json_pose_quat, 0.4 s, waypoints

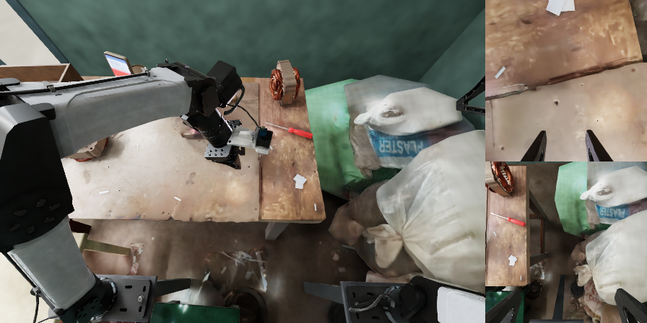R 276 -353 303, 47 0 -88, -1 -100 -1, 94. L 310 28 57, -12 -40 -91, -97 24 2, 40. Camera 53 6 543, 46 2 -89, 2 -100 -1
{"right": {"position": [0.276, -0.353, 0.303], "rotation": [0.002, -0.970, 0.003, -0.242], "gripper": 0.094}, "left": {"position": [0.310, 0.028, 0.057], "rotation": [0.175, 0.604, -0.768, 0.124], "gripper": 0.040}}

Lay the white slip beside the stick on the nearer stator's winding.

{"right": {"gripper": 0.095}, "left": {"position": [0.290, -0.119, 0.037], "rotation": [0.227, 0.469, -0.844, 0.130], "gripper": 0.041}}
